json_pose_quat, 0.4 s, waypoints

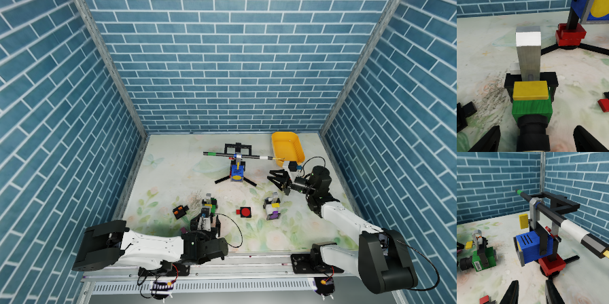R 292 -131 210, 44 89 -11, 90 -45 0, 27. L 168 136 78, 90 -11 -43, -12 -99 0, 73. Camera -127 61 877, 64 -2 -77, -2 -100 1
{"right": {"position": [0.292, -0.131, 0.210], "rotation": [0.351, -0.632, -0.392, -0.569], "gripper": 0.027}, "left": {"position": [0.168, 0.136, 0.078], "rotation": [0.031, 0.843, -0.050, 0.535], "gripper": 0.073}}

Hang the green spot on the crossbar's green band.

{"right": {"position": [0.292, -0.132, 0.211], "rotation": [0.352, -0.632, -0.391, -0.570]}, "left": {"position": [0.171, 0.137, 0.074], "rotation": [0.027, 0.843, -0.041, 0.536], "gripper": 0.074}}
